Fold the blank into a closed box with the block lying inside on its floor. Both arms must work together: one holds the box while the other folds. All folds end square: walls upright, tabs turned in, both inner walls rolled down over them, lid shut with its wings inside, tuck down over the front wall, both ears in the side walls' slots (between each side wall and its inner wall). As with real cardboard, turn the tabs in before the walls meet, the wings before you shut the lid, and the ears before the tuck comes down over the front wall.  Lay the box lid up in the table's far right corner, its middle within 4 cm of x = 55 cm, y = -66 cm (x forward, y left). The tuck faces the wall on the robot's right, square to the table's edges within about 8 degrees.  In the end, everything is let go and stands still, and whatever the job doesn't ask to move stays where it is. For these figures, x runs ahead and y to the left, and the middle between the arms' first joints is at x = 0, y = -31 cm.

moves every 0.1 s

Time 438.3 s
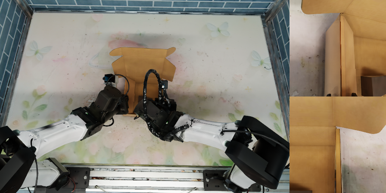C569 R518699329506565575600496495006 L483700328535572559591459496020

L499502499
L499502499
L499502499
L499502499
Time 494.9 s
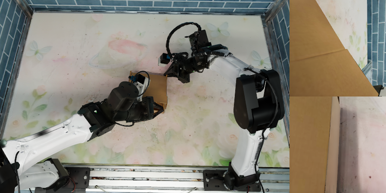C569 R522701353431573502506502600000 L517673308580556521558419494000

R501501500 L500502505
L500502505
L500503506
L500502504
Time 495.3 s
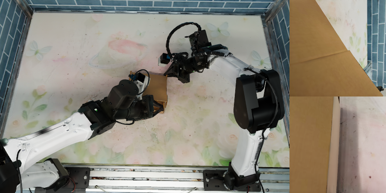C569 R522701353431573502506502600000 L517673309580556521558419495000

L500502503
hold
hold
hold
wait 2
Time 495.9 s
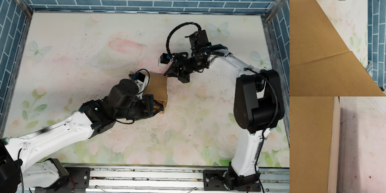C569 R522701353431573502506502600000 L517674310580556521558419495000

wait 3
R500501499 L497497493
L494495485
R500501505 L483486484499500500500
R500499512 L473479483498501500500
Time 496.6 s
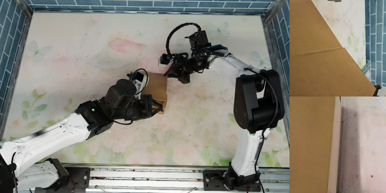C569 R522701353432573502506503600000 L515670308581554522557418494000

R488498515 L466479490497502501500
R476498517 L463483498496503502500
R465501513 L466491507495504503500
R457503508 L473494509496505502500
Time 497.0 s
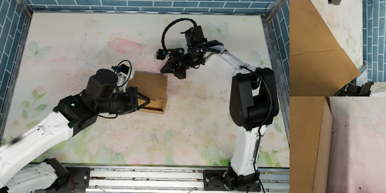C569 R517699357432573503505502600000 L504663313581555523557418496000

R457502506 L479497507497506502500
R463501508 L483501505496507502500
R470501510500503500500 L485503504496506501500
R475501511501503500500 L486503503496506501500
